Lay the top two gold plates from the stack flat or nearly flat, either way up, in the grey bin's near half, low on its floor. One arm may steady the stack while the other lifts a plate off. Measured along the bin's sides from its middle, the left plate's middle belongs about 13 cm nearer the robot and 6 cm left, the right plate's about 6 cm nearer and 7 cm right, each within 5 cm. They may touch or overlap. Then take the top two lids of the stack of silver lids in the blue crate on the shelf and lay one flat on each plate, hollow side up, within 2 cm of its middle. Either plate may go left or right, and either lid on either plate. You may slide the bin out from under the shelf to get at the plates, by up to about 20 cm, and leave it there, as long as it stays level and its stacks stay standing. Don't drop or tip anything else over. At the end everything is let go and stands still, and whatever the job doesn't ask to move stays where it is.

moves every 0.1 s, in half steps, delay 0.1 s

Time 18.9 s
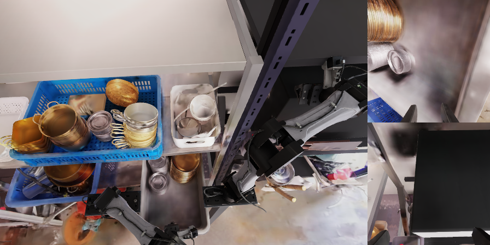C557 R608632369495554584600499506092 L484777276495582557514557419028

L542498550488506495500
L545498564486504495500
L540492554490504495500
L550488550489506491500
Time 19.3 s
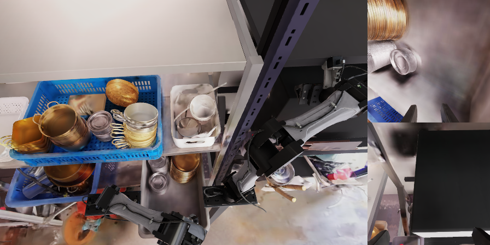C557 R608632369495554584600499506092 L484779287488584554514555418028

L558488551489508487500
L557486565487506487500
L556482553491504485500
L560480553491506485500
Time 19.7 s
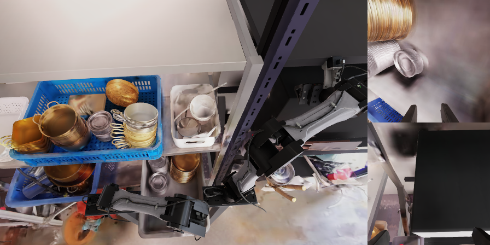C557 R608632369495554584600499506092 L484779298484586549515551415028

L563480558491510483500
L564478574491508483500
L559478561493506483500
L561478561493508483500
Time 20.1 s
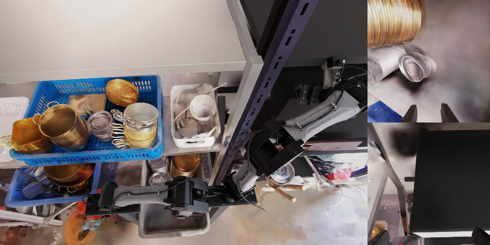C557 R608632369495554584600499506092 L485779308483587545516548414028

L567478566494510481500
L570476580494508481500
L565476566496506480500
L573474564496508482500
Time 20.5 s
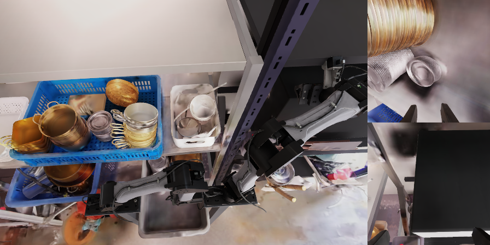C557 R608632369495554584600499506092 L485779319481588543516546413028

L589472568496510480500
L598468576494510477500
L584466569496508480500
L576464557495508484500
